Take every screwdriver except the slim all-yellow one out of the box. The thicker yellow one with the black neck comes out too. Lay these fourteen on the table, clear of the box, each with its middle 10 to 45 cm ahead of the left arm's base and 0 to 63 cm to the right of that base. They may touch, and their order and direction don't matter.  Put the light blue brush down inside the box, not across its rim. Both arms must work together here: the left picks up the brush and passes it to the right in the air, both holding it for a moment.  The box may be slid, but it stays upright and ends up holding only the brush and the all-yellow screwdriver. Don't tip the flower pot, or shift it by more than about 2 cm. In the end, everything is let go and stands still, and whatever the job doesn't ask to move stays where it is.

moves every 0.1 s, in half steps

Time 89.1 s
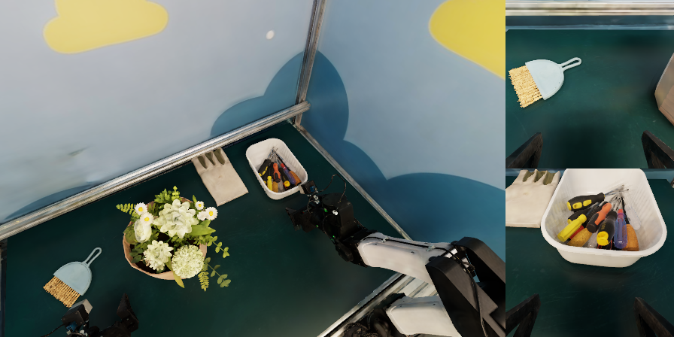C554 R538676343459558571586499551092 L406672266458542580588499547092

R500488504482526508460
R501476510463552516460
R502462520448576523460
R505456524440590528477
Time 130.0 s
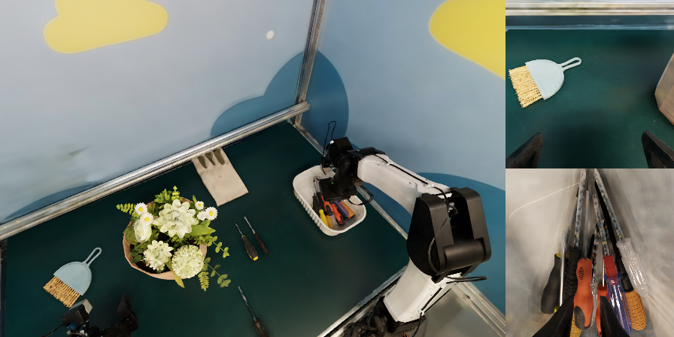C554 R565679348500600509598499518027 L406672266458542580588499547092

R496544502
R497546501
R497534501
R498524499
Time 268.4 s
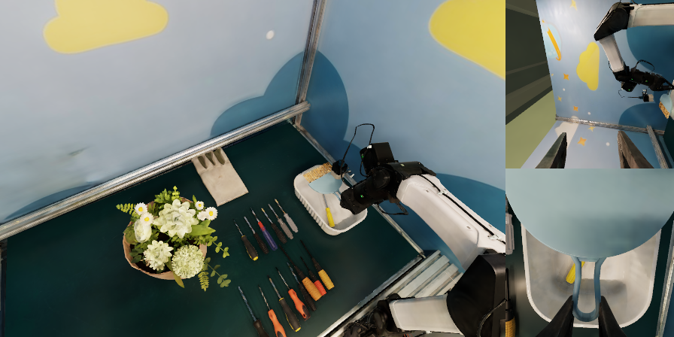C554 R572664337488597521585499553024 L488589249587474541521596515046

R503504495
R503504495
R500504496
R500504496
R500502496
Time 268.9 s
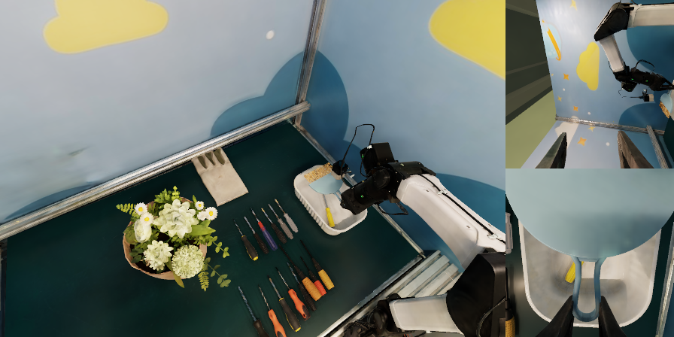C554 R572665337488597521585499553024 L488589249587474541521596515046

hold
hold
hold
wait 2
R507532504491486492490
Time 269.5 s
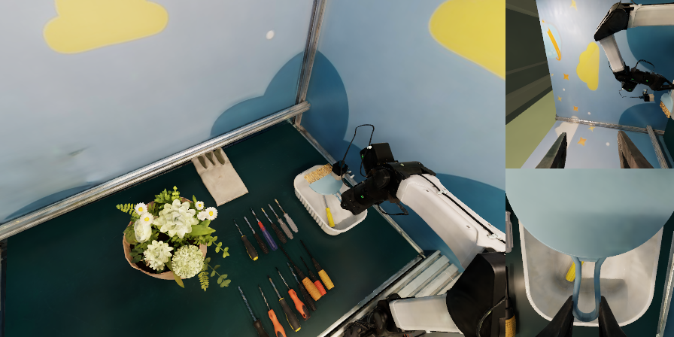C554 R573665336488597520585500553024 L488589249587474541521596515046

R516566509480472486490
R516592509482474487490
R512592511493482492490
R504564516506490497490
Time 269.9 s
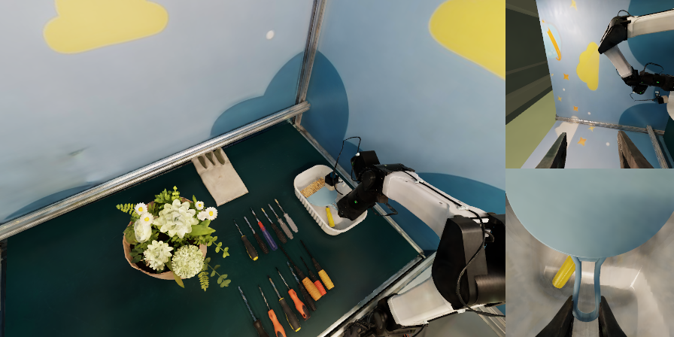C554 R574678335492599506580503561024 L488589249587474541521596515046

R501550519510494499490
R499528525510496499490
R499512522509498501490
R499502518507498500514
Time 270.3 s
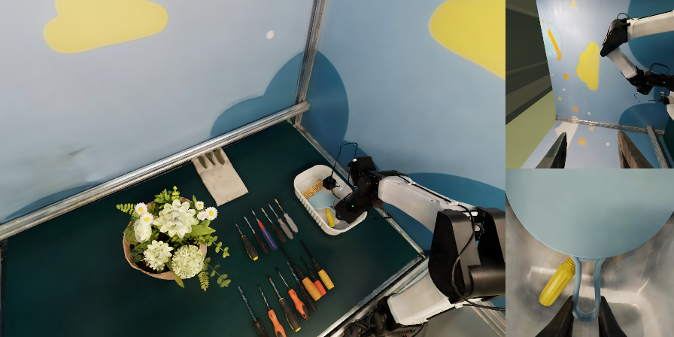C554 R575685336492599508578501562024 L488589249587474541521596515046

R498500511504498500514
R499500506504498500511
R500500504
R499472502
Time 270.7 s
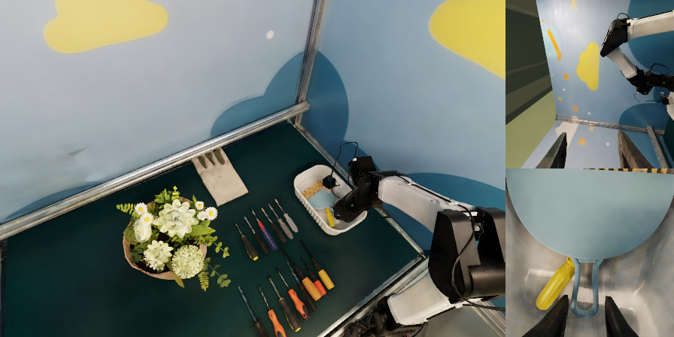C554 R575685337492599510578500562037 L488589249587474541521596515046

R500442500
R499400502
R499364506
R500350500
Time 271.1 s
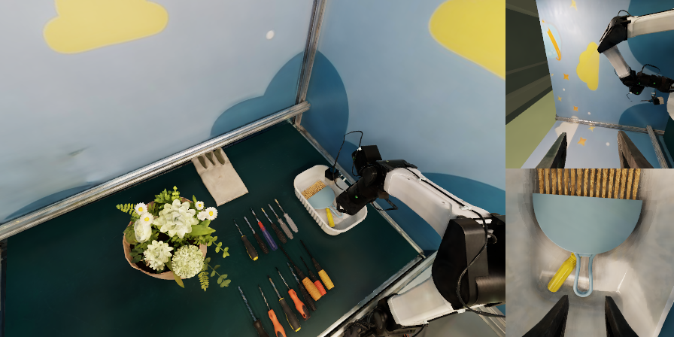C554 R574672340491599513578498563037 L488589249587474541521596515046

R501358487
R503408474491500499500
R504452470489500498500
R504482470489500498500
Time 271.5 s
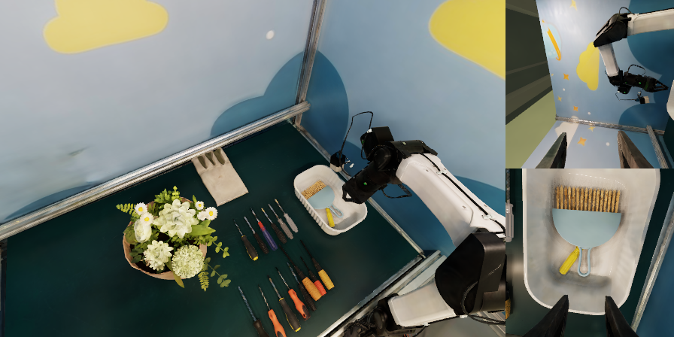C554 R574659341491599514578498563037 L488589249587474541521596515046

R503488479494500499500
R503486488
R501486494
R502486497
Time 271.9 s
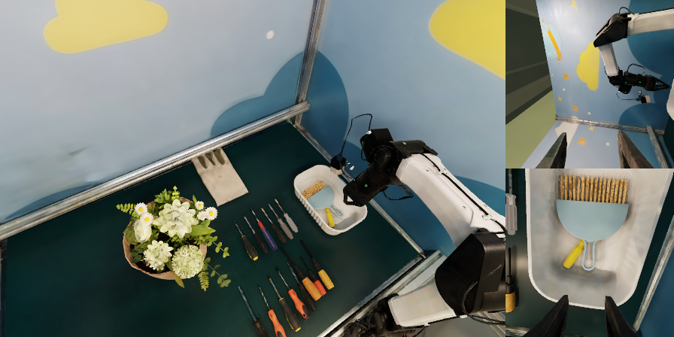C554 R574659338492599509578501563037 L488589249587474541521596515046

R502486501
R501488503
R500492504
R501498503
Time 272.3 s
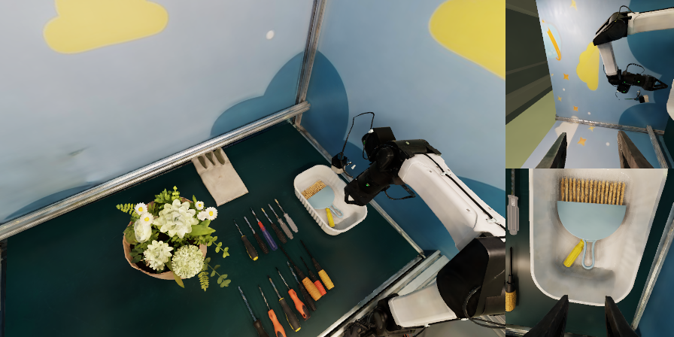C554 R574657338492599511578500563037 L488589249587474541521596515046

hold
hold
hold
hold
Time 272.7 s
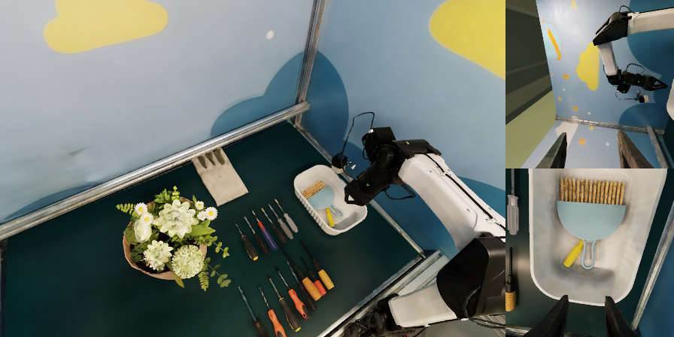C554 R574657338492599511578499563037 L488589249587474541521596515046

hold
hold
hold
hold
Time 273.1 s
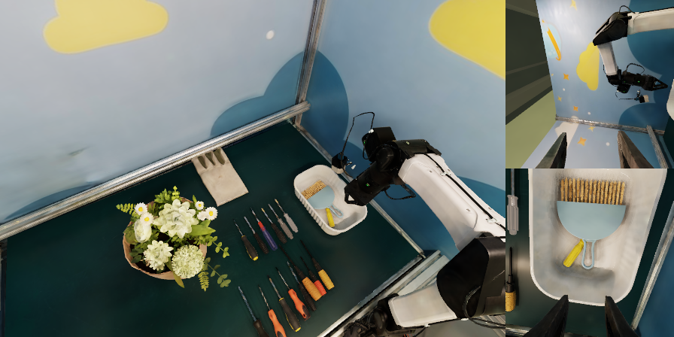C554 R575657338492599511578499563037 L488589249587474541521596515046

hold
hold
hold
hold
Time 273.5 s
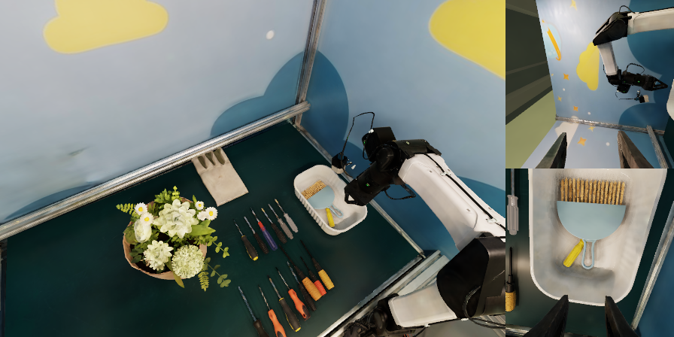C554 R575657338492599511578499563037 L488589249587474541521596515046

done
